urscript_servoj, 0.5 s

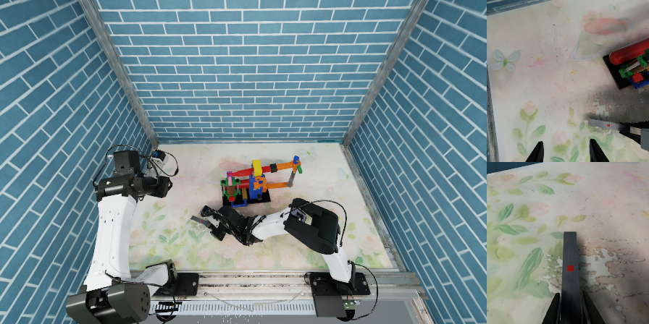R joints 66 120 63 23 1 0, 217 185 47, 33 75 -57, 91 -41 -1, 17. L joints 13 64 70 -61 16 22, 279 322 260, 59 -15 -79, -24 -97 0, 39. Camera -123 35 861, 64 0 -77, 0 -100 -1
servoj([1.1571, 2.0866, 1.0972, 0.3977, 0.0092, 0.0015]) # right
rq_move(209) # right
servoj([0.2342, 1.1144, 1.2249, -1.0731, 0.2815, 0.3894]) # left
rq_move(148) # left

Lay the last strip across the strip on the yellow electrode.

servoj([1.0491, 1.6462, 0.9327, 0.0960, 0.0199, 0.0459]) # right
rq_move(255) # right
rq_move(146) # left
